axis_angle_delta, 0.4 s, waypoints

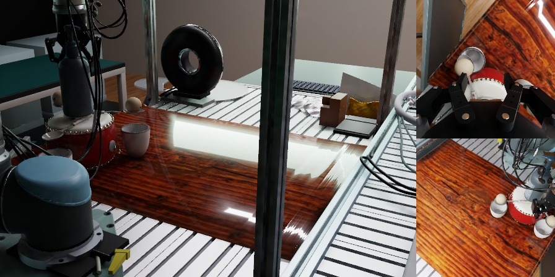R 415 333 196, -1 0 -100, 70 -71 0, 64. Camera -516 -587 507, 81 45 -37, 49 -87 0

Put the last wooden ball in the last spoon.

position: 15.6 -11.8 -3.9; rotation: 0.00 0.00 -1.00 28.4; gripper: 6.4
